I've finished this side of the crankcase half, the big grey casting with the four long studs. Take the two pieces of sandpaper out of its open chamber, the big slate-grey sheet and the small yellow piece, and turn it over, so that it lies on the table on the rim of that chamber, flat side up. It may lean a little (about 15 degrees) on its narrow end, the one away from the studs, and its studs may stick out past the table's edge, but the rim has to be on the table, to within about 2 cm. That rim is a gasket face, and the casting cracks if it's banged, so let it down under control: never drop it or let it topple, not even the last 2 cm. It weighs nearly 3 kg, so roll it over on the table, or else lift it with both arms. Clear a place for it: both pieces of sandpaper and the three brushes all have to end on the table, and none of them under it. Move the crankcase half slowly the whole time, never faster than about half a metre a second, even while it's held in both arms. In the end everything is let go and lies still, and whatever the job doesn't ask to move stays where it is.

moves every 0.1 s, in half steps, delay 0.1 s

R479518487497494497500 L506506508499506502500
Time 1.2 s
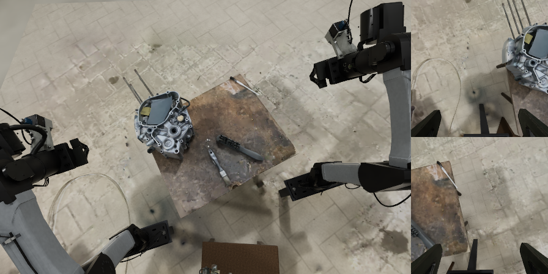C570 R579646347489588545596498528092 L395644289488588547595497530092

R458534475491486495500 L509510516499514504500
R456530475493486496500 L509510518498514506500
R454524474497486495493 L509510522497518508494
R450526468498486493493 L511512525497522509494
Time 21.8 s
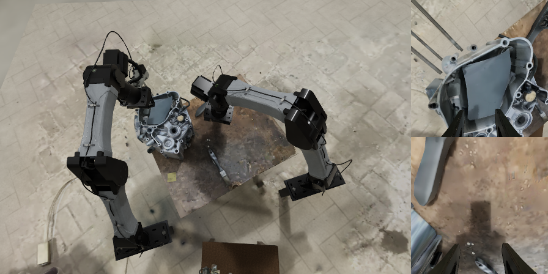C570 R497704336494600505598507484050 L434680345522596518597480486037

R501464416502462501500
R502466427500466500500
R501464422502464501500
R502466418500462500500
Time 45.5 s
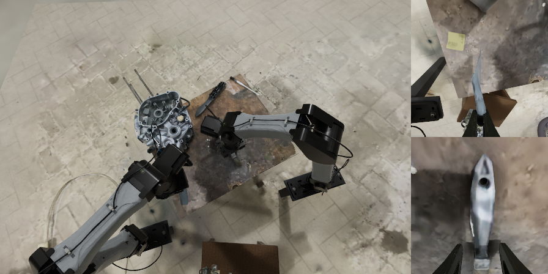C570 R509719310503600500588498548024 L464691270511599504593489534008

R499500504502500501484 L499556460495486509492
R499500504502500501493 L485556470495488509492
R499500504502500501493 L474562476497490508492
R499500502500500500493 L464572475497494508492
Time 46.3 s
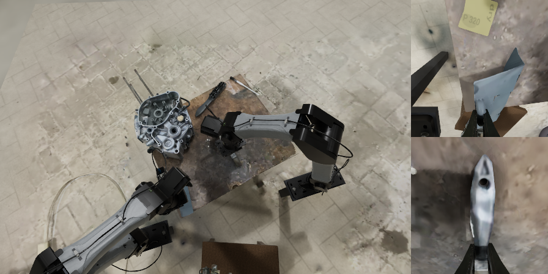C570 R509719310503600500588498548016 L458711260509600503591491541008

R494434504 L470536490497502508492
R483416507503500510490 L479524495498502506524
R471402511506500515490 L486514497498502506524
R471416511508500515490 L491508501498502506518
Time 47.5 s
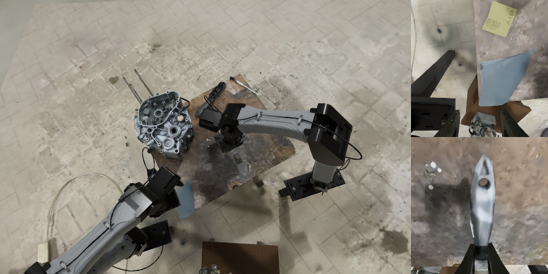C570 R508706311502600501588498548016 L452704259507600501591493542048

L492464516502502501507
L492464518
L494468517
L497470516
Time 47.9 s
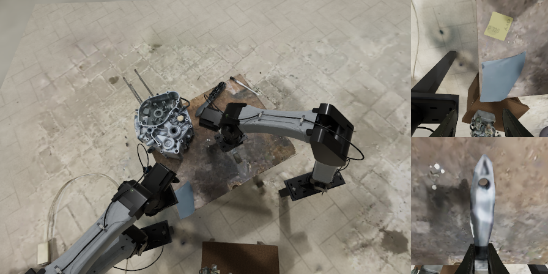C570 R508705311501600501588498548016 L450699260507600501591493542055

L497472514
L497472514
L497472514
L500476513
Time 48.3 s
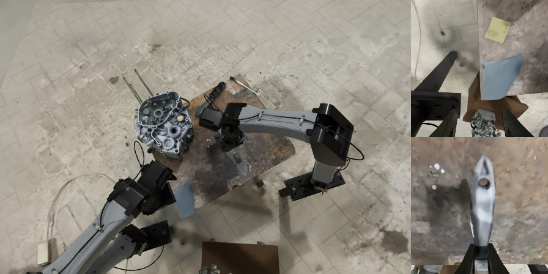C570 R508705311501600501588498548016 L449697261506600502591494542055

L501480511
L501484509
L503486510
L504488508
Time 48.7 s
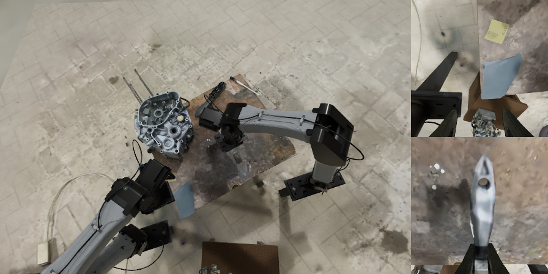C570 R508705311501600501588498548016 L449696261507600502591493541055

L504488508
L502492507
L501496504
hold
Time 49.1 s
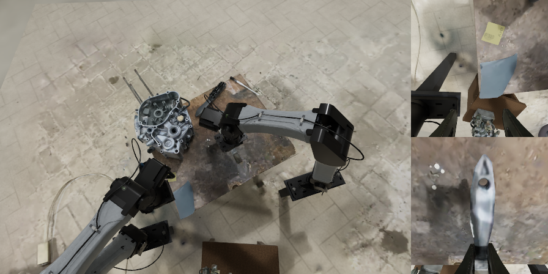C570 R508705311501600501588498548016 L449694262507600503591492541055

hold
hold
hold
hold
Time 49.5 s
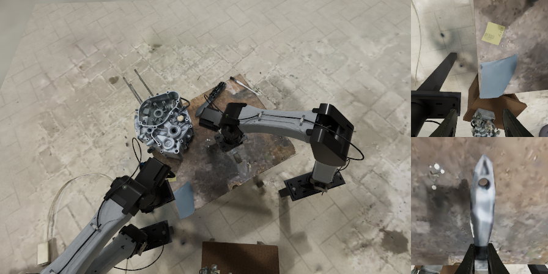C570 R508705311501600501588498548016 L449694262507600502591493541055

hold
R496502513500510500490 L484484516502500501511
R493502527500520500490 L468470531503498499511
R488506542500530500490 L467464554508492494515
R491516552497540497490 L471466566512488489510
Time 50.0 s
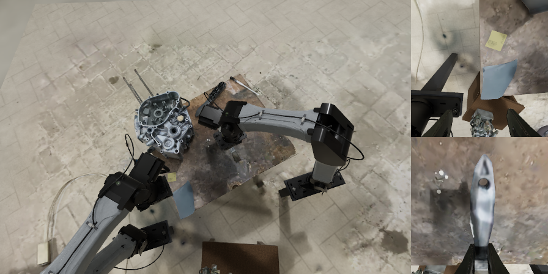C570 R506702314498600502591501542016 L445690267507600504589492546070

R493528552496544494490 L484476573514482484512
R493532551494546492490 L493480578517478480508
R492530550494548494490 L500484582518474477511
R491530552496548494490 L500482582519470475507
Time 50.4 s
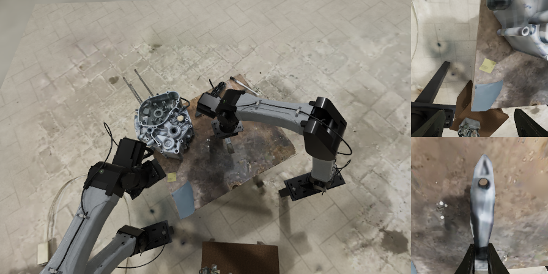C570 R504703322498600502597501524016 L441687279511598514582483555084

R497530535496536494490 L505488553513480481500
R497530533494534494490 L502488551513478481500
R497530535494536494490 L495484564516476478500
R495530534496532494490 L493486559513476481500
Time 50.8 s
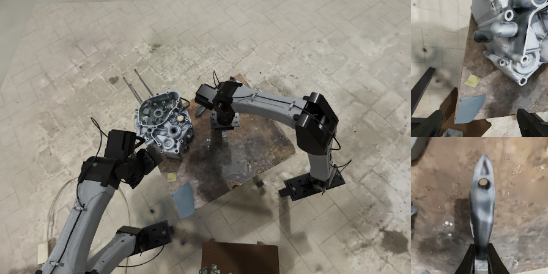C570 R502703330498600503600502504016 L439684291517595527571469563089

R497532533494534494490 L490484560513478479500
R497532535494536494490 L486482567516476478500
R497534535496534494490 L487482563515478480500
R497534535496536494490 L485482563515478480500
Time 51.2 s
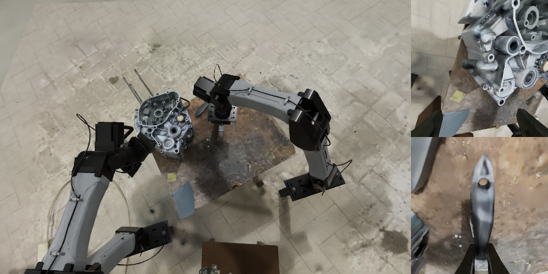C570 R501703335498600503599502490016 L435682301520591536562460568089

R496534537494536494490 L481480568518478479500
R497534535494534494490 L483482564515480480500
R498536537494534494490 L479484561515482480500
R498536537494536494490 L474482565518480479500
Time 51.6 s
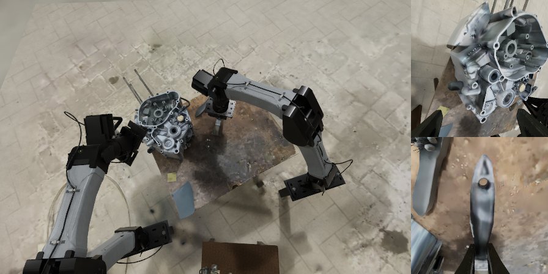C570 R499703341498600503596502474016 L430680311521586547550449570089

R497536533495532496490 L476482559517484480500
R499538535493534496490 L474482559518484479500
R498538537494536494490 L472480564520484479500
R497538535494534494490 L474482557517486480500
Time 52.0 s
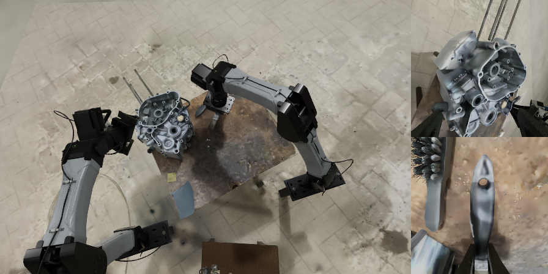C570 R498703347498600503591503459016 L424678322521579558539439569089

R497544533494534494490 L473484556517488480500
R497546535494534494490 L467484561520488479500
R499544529494528494490 L472486552517490482500
R503558522492522493490 L473488550515490480500
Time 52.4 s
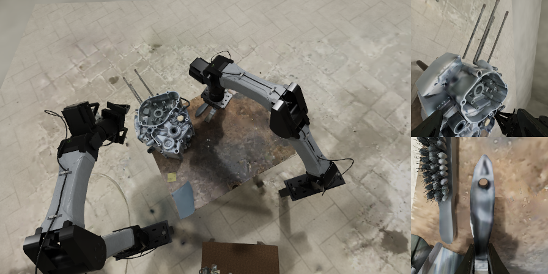C570 R496704353498600503584503445016 L416676332520571568529429565089

R505570516492518493490 L466486556520490479500
R505566510492514493490 L474488546517494482500
R507572504492510491490 L473494544515494482500
R505576504494506494490 L469490553521494482500
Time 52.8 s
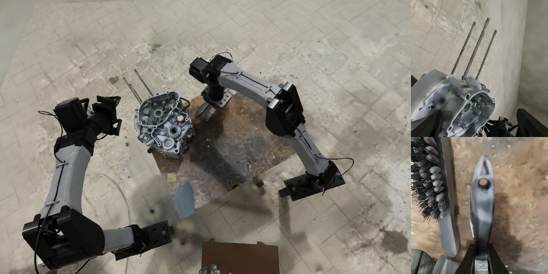C570 R496708355500600502579501439016 L409675340520563575521422559089

R506568500492504493490 L477490543516496484500
R518574491489504488490 L476498538515498482500
R520578490487504487490 L472496545518500483500
R520574490489504488490 L463500553523500482500
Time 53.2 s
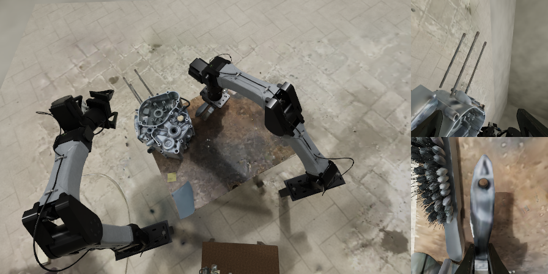C570 R494710357497600504579504438016 L402675348519554582515416552089

R521570488489504488490 L464508549522500480500
R521564488489504488518 L474514546520502479500
R520558490489502488518 L477516543518504479500
R518556489489502488513 L485520539519508481500
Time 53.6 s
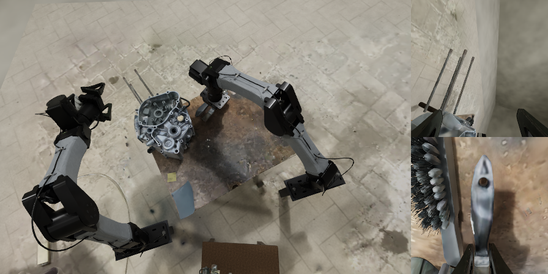C570 R494712357498600503578504438026 L394676357519541589509409540089

R518556489489502490500 L488524536519510481500
R518524491492502491500 L494532532517512482500
R512482496497502497500 L499536529515514482500
R511438498 L506540525515516482500
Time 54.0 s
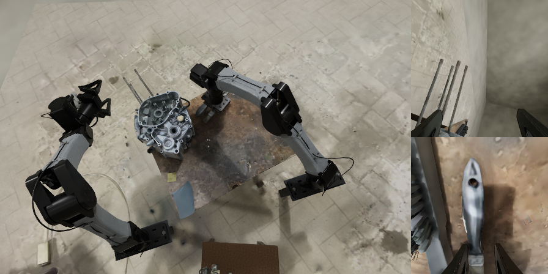C570 R496717356502600500578498437033 L389681363522529593504404529089

R515412499504498506500 L514544522514518484500
R530402506511496512506 L520548515511518485500
R547394505512492515506 L524548510510518484500
R555404500511490512500 L523538506507516485500
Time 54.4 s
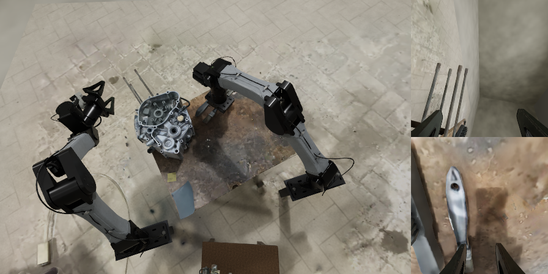C570 R504710354505600497577495437038 L389689368530518594501402518089

R560426497509486510505 L527538503504516487500
R569446490506484506505 L529536501506516489500
R578450486504482506500 L531538502506516489500
R553452495506486506500 L528530499503514491500
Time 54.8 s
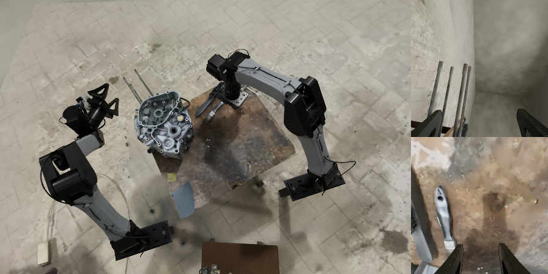C570 R516704352503600498580496440043 L391694369534512593498401514089

R551450494506484508506 L533532496501516492500
R558452490506484506506 L539530496504516493500
R573452485504482506500 L544538496504518493500
R551452494508486509500 L540536494501516492500
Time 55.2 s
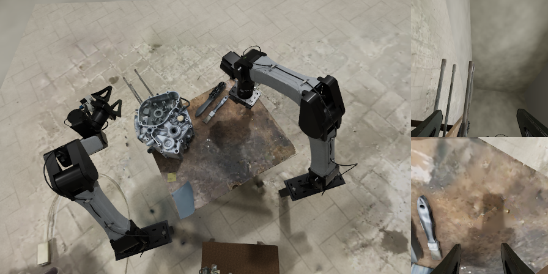C570 R527700351504600498582496443048 L392698369538508592497401510089

R551454494508484509506 L544538494499516491500
R558458490506482506505 L547536493503518492500
R573456485504480506500 L553544493503520492500
R552458490506484506500 L551540492498518493500
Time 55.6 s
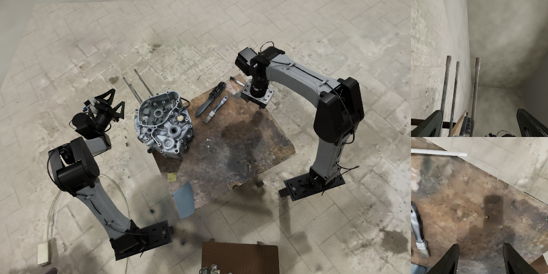C570 R536697350503600498584497446053 L394702368541506591496400508089

R551458488506482506506 L551534494498518493500
R560462484504482506505 L548524495502518494500
R574460481504482506500 L549532493502518494500
R555462487504484506500 L544532494500516494500
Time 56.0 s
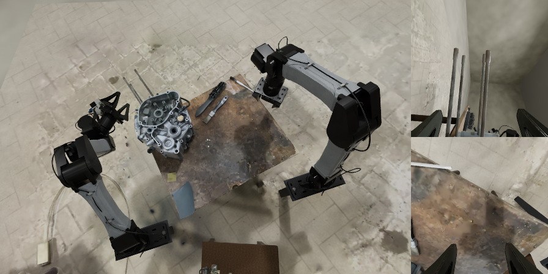C570 R546694349502600500586498449058 L397706368545504589495400507089

R552462484504482506506 L538522494497512495500
R559464482503480505506 L533510496499510496500
R575462477503480505500 L530502498501510496500
R550466483504482506500 L530504498499510497500
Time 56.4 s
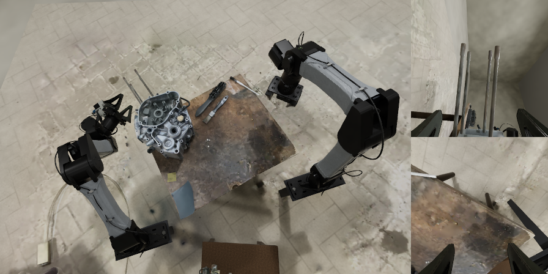C570 R558690348502600500588498453063 L398709367546503589494400507089

R548466483504480506505 L530506498499510497500
R558468479503480505505 L524508498499508497500
R573466478503480505500 L514506496
R550468483504482506500 L505504497
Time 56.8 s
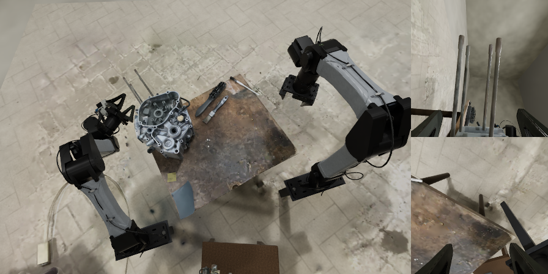C570 R569687346501600500590499457068 L402709367550503587493400507089

R548468483505480504506
R557470481505480504506
R570466479505480504500
R548470483505480504500
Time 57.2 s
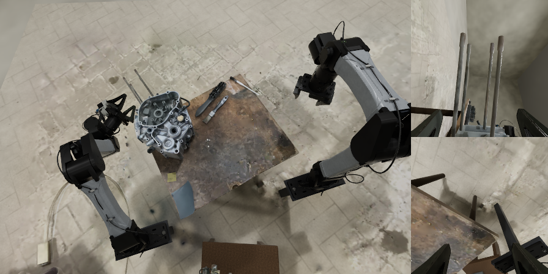C570 R580684345501600500592499460073 L402710367550503586493401507089

R546470484505478504506
R556466485505478504506
R571460484507478504500
R547460493511480504500
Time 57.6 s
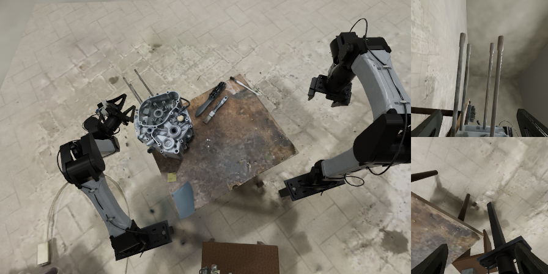C570 R591683341501600496593498464079 L402709367550503586493401507089

R546454501516478503505
R555450500516478503505
R570446498516478503500
R546454503514480503500
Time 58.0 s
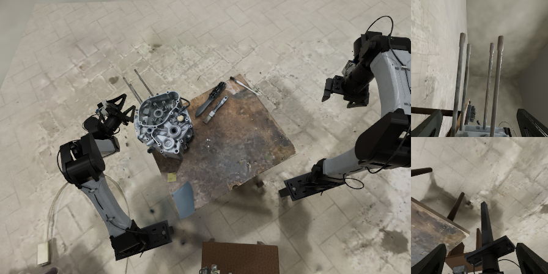C570 R603680339500600496595499468083 L402709367550503586493401507089

R546456503512478502506
R551460500509478503506
R561462502509480503500
R549468504509480503500
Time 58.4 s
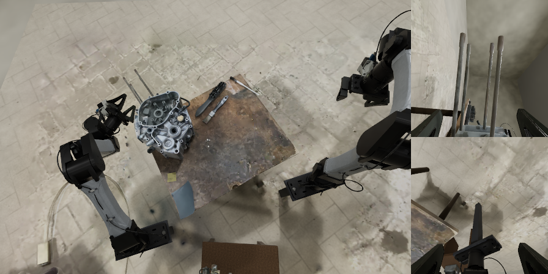C570 R613676337500600498596500473088 L402709367550503586493401507089

R536470506510480501500
R529472508510482501500
R525472508510486501500
R521474507508488503500
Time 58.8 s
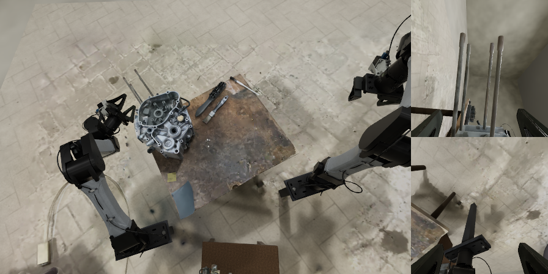C570 R621674336500600498598500478088 L402709367550503586493401507089

R515476507508488503500
R512478508508490503500
R512478508510490501500
R512476508510492501500
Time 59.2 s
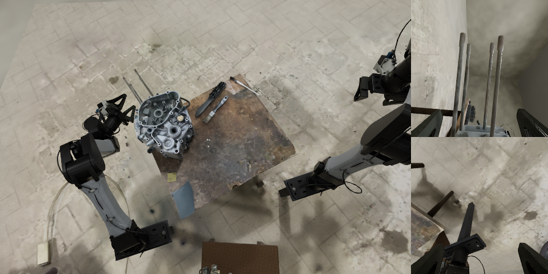C570 R624673336499600498598500480088 L402709367550503586493401507089

R511476510510492501500
R504478512508492501500
R499482510508492503500
R497482509508494503500
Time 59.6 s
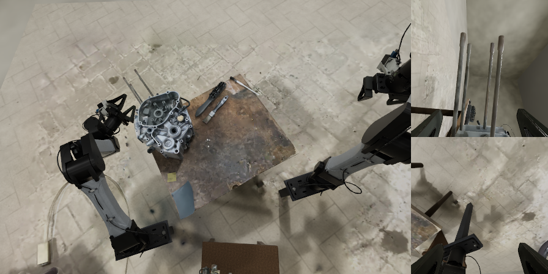C570 R626672335499600498598500482088 L402710367550503586493401508089

R496482511508496501500
R496482511508496501500
R496482511508496501500
R495484509508496503500
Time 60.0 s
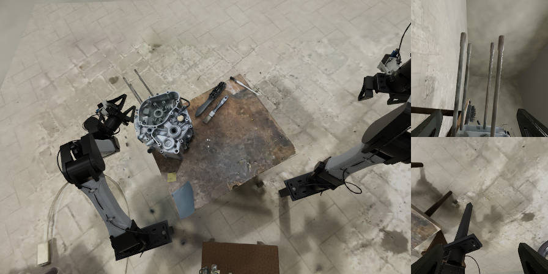C570 R626671336500600499598500483088 L402710367550503586493401508089

R494490506506498502500
R496494505
R497496501
hold
